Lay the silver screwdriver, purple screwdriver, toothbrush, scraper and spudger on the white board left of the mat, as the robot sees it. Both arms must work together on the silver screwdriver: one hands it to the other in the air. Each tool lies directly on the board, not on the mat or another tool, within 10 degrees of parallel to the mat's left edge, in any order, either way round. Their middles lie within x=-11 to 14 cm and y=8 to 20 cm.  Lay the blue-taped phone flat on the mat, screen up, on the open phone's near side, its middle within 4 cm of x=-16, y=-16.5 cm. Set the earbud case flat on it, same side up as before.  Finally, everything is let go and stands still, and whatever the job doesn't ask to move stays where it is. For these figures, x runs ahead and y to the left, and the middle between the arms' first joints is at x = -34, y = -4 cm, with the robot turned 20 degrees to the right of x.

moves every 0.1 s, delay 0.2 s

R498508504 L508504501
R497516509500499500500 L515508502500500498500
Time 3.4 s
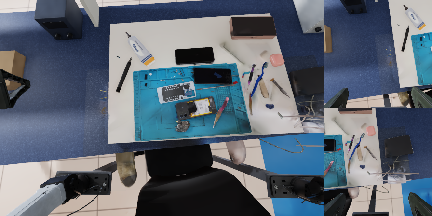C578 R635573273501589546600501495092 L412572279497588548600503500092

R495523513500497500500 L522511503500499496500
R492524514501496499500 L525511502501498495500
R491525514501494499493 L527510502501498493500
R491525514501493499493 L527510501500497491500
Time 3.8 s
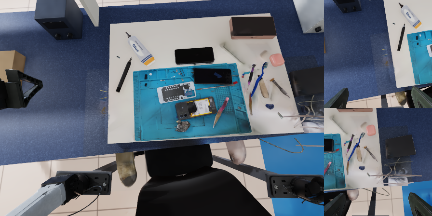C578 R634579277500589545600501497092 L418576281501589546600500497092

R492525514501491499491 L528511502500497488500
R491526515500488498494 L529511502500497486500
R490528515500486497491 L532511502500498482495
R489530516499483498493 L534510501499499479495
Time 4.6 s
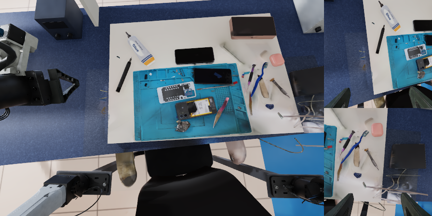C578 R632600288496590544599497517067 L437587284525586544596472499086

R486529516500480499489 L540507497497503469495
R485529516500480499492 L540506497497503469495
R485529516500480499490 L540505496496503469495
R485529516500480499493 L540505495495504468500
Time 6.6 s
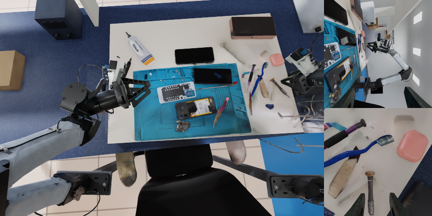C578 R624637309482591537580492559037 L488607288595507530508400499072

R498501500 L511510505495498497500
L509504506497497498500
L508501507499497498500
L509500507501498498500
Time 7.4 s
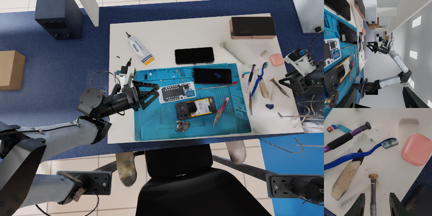C578 R622637309480591536579493561037 L495613288595506531504400506068

L505495507502498498500
L503494507502499498500
L503494507
L503494507
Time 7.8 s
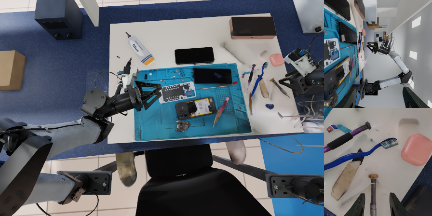C578 R622637309480591536579493561037 L496613288595505531504400506068

L503494506
L502495504
L501498503
L501499501
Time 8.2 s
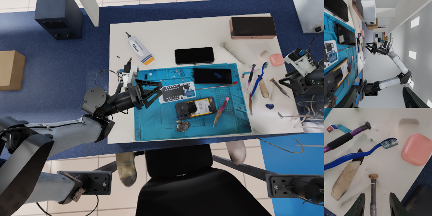C578 R622637309480591536579493561037 L497612289595504531503400504068

hold
hold
hold
hold
hold
hold
R501499501
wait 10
R501508498498501500500
R501515496496502500500
R502517495495502500500
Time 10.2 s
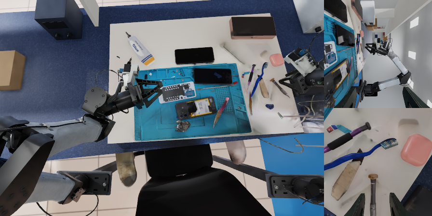C578 R622637309480591536579493561037 L497612290595503532502400504068

R502517495496502500500
R501515495496501500500
R501514495496501500500
R501511496497501500500
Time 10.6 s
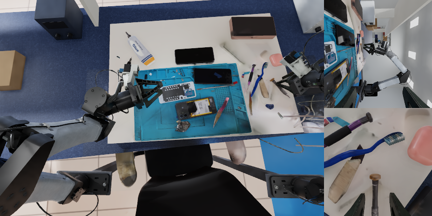C578 R622642308479592532579497561037 L497612290595503532502400504068

R501509496
R500509496498501500500
R500508496
R501509496
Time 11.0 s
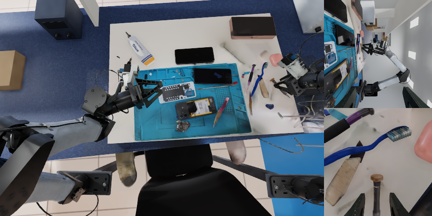C578 R622644307479593529579498561037 L497612290595503532502400504068

R501508496498501500500
R500509496
R500509496
R500507497
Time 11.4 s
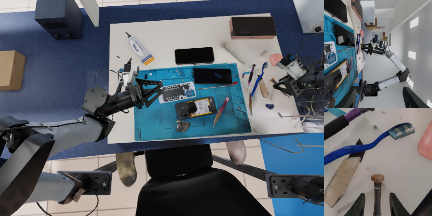C578 R622646307479594528579500561037 L497612290595503532502400504068

R500505497
R500505496
R501505496
R501505496
R500505495
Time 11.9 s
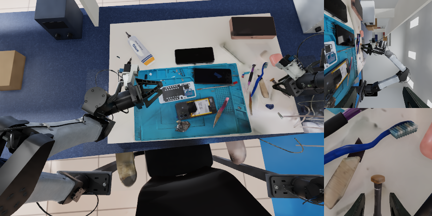C578 R622647307479594528579500561037 L497612290595503532502400504068

R500506494
R500505494
R500504496
R500503497
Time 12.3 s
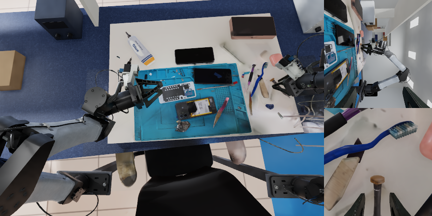C578 R622647307479594528579499561037 L497612290595503532502400504068

R501503497
R501502497498500500463
R500502497498500500463
R500502498499500499488
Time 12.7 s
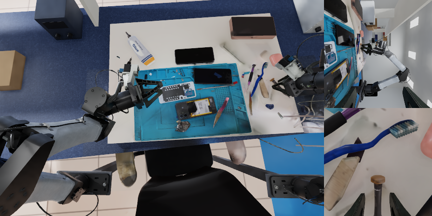C578 R622647307479594528579500561025 L497612290595503532502400504068

R500502498499500499491
R501502498499500499491
R501502498499500499491
R501497498500501500491
R501492498501500500491
R500478498505500500491
R500463498509500500491
R500463501509500500491
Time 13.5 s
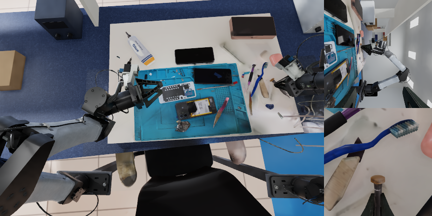C578 R622647306479594528580500561009 L497612290595503532502400504068

R489461506509500501491
R479466506507500502491
R471468504505501505491
R465467504505502508491
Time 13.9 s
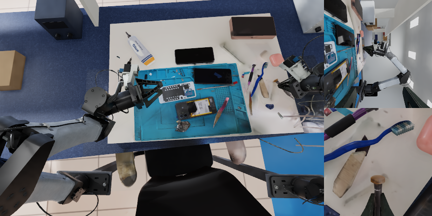C578 R621642303480594529580499560009 L497612290595503532502400504068

R464465504504503511491
R462464504503504514491
R460463505502505519491
R458460508502506522491
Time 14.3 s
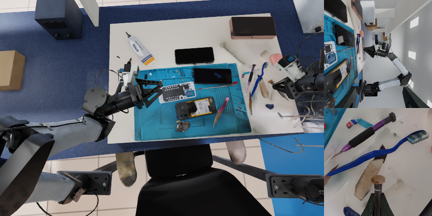C578 R612640301476594526582505557009 L497612290595503532502400504068

R457457509501507525491
R455455510501507527491
R454453511501507530491
R453453510500507531491
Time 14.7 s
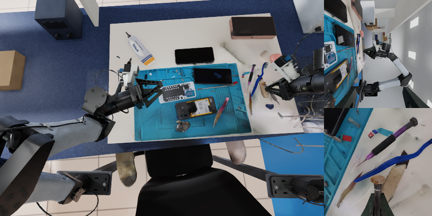C578 R604639299464591522584521550009 L497612290595503532502400504068

R452453510500507532491
R452454508499507532491
R452456503497507532491
R453460496494506532491
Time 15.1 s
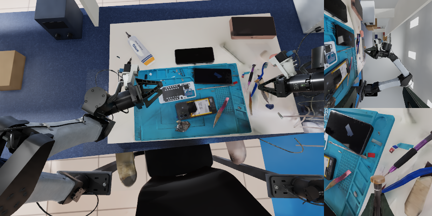C578 R594634300445580522580544540009 L497612290595503532502400504068

R454462491492506532491
R456460491492505532491
R457459490491505532491
R458459488490505532491
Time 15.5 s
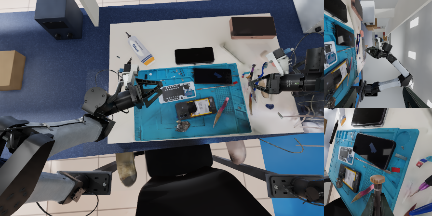C578 R582631301428564525569566530009 L497612290595503532502400504068

R458461486488504531491
R460462484486504531491
R461464485484503530491
R463469484482503529491
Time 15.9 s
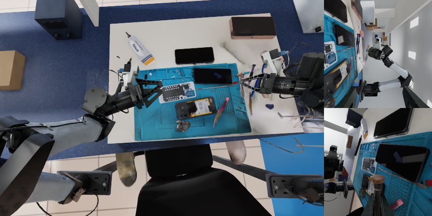C578 R570626301414542531549584523009 L497612290595503532502400504068

R464477485480502526491 L508502499
R465487485478502523491 L516503498
R466492489479503519491 L525505497
R466490494483504517491 L528505499
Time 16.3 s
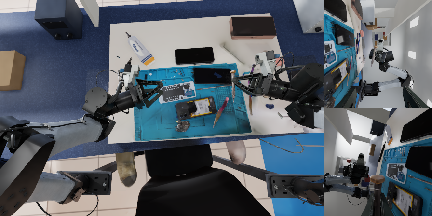C578 R558617297407516532522596517009 L498612289595503531502400504068

R467490498487504514492 L529505501500497500500
R467491499490504512491 L528505502500496500500
R467492501494504509491 L528505503500496499500
R466492504497504507491 L528506504500496500500
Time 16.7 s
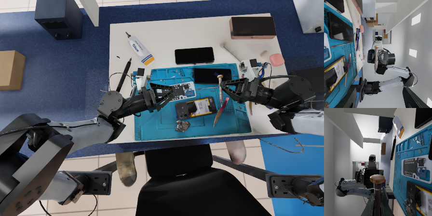C578 R547617293405505532506600502009 L508614286596504529503400504068

R467490508501503506491 L528505504500496500500
R468487510505503505491 L528504504500496500500
R477483510506502505492 L518504505500496500500
R486480509507502505491 L516505505499497501500
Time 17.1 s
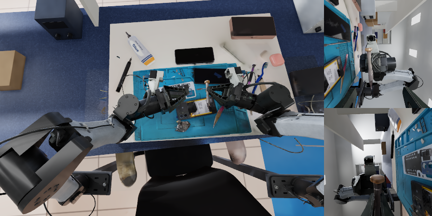C578 R537622292406506533503600492009 L519616285596503529502400503068

R492477509507501505492 L515504506499497501500
R492476508507500504491 L517503505
R492477507507500504491 L513503503
R492477507507500504491 L510505504
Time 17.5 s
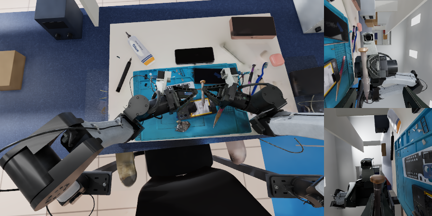C578 R535623292407505535503600492009 L526616285595502530501400503068

R494482504506499503492 L509504505
R495487501504499502491 L509504504
R497490500503499502491 L509503503
R498493499 L509503503
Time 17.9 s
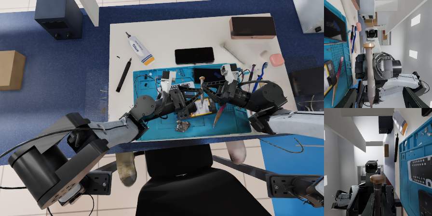C578 R533620294407502536500600496009 L529616285595502531501400503068

R499495499 L510503503
R500497499 L507504503
R500497499 L504504503
R500497499 L501505503
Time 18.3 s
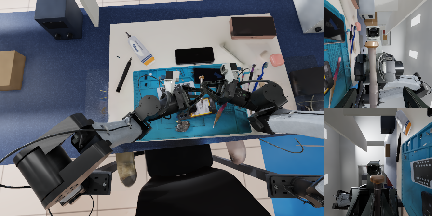C578 R533619294407500535499600497009 L532616285595502531501400503068

R500497499 L501504503
R500497499 L501504503
R500498499 L501504503
R500498500 L501503502
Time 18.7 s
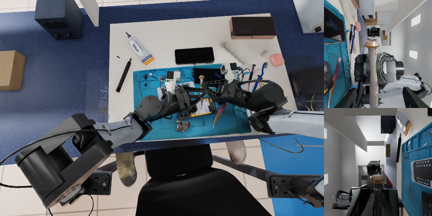C578 R533619294407500535499600497009 L532616285595502531501400504068

R500498500 L500502501
hold
hold
hold
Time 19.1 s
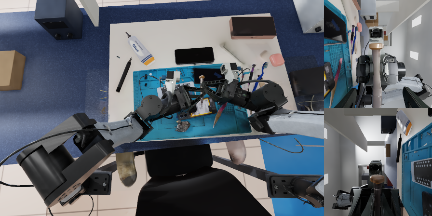C578 R533619294407500535499600498009 L532617286595503532502400504068

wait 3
L500500500500500500460
L500500500500500500460
L500500500500500500460
L500500500500500500471
L500499500500500500483
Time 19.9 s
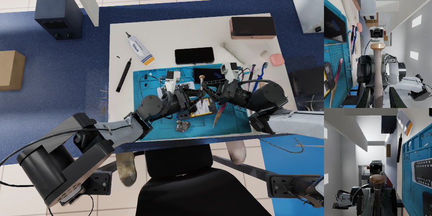C578 R533618294407500535499600498009 L532617286595504532502400504023

L500498500500500499488
L500498500500500499488
L500498500500500499488
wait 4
R501501500500500499519
R501501500500500499519
R504501500500500500513 L499499500
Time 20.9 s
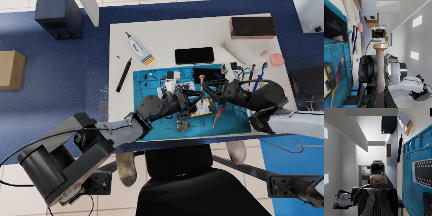C578 R533618294407500536499600498011 L532618286595504532503400504013

R506501500 L497500500
R517502501499501499500 L486501500
R526503500499500498500 L475502500500500502490
R534507502498502490500 L466507498499500507490
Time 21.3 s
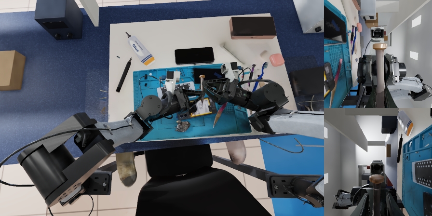C578 R533618294406499535499600499027 L532617286595502532501400504012

R537514503496504483500 L461505500500500510490
R536514502497504479500 L462496498503500514490
R535512503500504477500 L463495496505501518490
R534514506501504476500 L463496495507501521490
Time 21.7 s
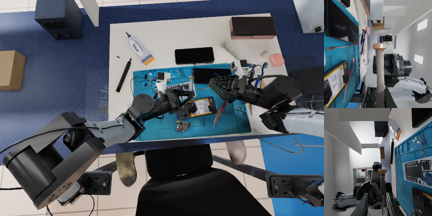C578 R542618297408513538511599493027 L523622287593512535510401509012

R533513511503504476500 L462497496508501523490
R532508518506505476500 L462500496509501524490
R532504522507506475500 L462501498509501524490
R533505523507506474500 L462502501509501525490
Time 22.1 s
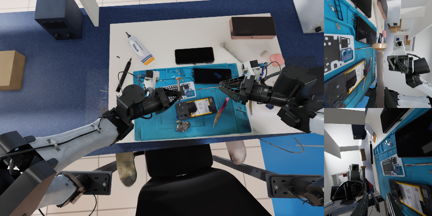C578 R552623296416540537537592483027 L512624287586536535534407512012

R534507524506506474500 L462500504510500525490
R535509524505507474500 L464494509512500524490
R536511524504507473500 L465490512513499523490
R536512523503508472500 L464492513512499524490
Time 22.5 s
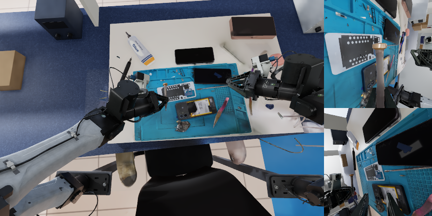C578 R561625299431561540559579481027 L500630284573561533560421513012

R538515523502508472500 L463496512511499525490
R539521523500509471500 L462497512510498526490
R540527522498509470500 L461497512510498526490
R541531520497509470500 L461497513510498527490
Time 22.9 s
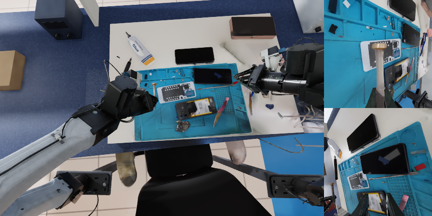C578 R569624303451576544577561479027 L489632285554576536579439510012

R541531518497509470500 L460498513509498527490
R541529517497509470500 L459499512508498527490
R541529516497509470500 L459502511507498527490
R531524512498507477500 L469500509506498520490
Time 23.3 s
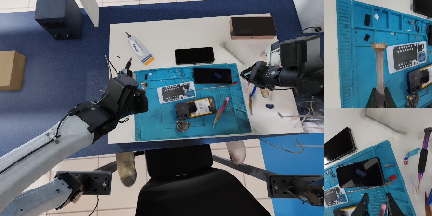C578 R578629308477587544589537473027 L479635286531587539592463509012

R528523510498506481500 L471503508505498518490
R526522508497506485500 L472505506503498516490
R525523507497505486500 L473507504501499516490
R521522504496504489500 L477506504501499513490
